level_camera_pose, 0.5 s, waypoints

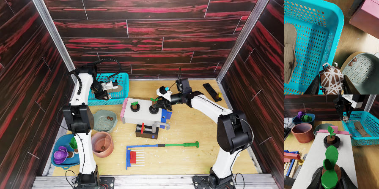R 67 688 491, -93 36 2, 2 1 100, 26. L -232 728 576, 29 95 14, 33 4 -94, 41. Camera 882, -1 78 63, 100 1 0
R517672373407536502502501600026 L442682394529595514533504406041

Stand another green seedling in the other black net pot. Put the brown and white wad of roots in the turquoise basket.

R517671370406535499499501600000 L445683431533573560586503449015
